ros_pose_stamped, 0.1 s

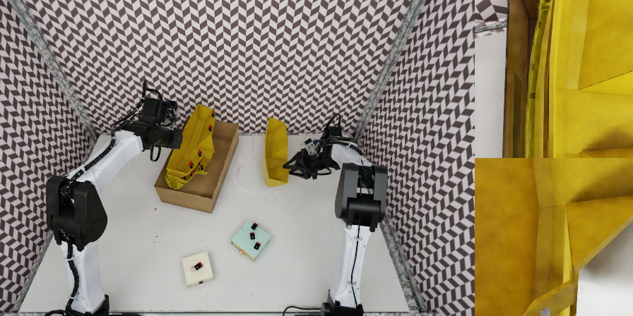R 491 -241 82, 23 73 -64, -17 -62 -77, 34. L 539 155 192, 64 -18 -75, -24 -97 4, 21. Camera -117 -60 870, 64 1 -77, 0 -100 0
right_pose: {position: {x: 0.4910, y: -0.2408, z: 0.0823}, orientation: {x: -0.897, y: 0.126, z: -0.070, w: 0.418}}
right_gripper: {position: 0.0339}
left_pose: {position: {x: 0.5386, y: 0.1547, z: 0.1922}, orientation: {x: 0.929, y: -0.106, z: 0.350, w: 0.059}}
left_gripper: {position: 0.0211}

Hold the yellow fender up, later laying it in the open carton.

right_pose: {position: {x: 0.4904, y: -0.2354, z: 0.0670}, orientation: {x: -0.901, y: 0.134, z: -0.062, w: 0.409}}
right_gripper: {position: 0.0343}
left_pose: {position: {x: 0.5296, y: 0.1570, z: 0.1994}, orientation: {x: 0.930, y: -0.106, z: 0.348, w: 0.059}}
left_gripper: {position: 0.0223}
